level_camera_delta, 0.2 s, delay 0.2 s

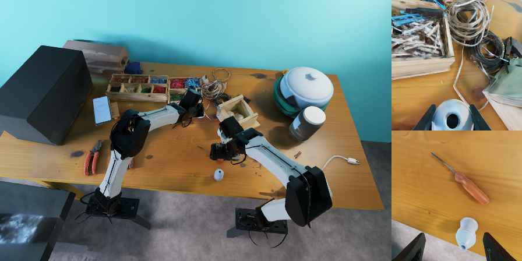R 116 829 354, -30 94 12, 95 29 10, 71. L 34 868 631, 37 71 60, 92 -36 -15, 40. Camera 935, 2 86 50, 100 -2 0

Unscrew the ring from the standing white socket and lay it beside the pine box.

R476481552517521541507 L491461482466500467489
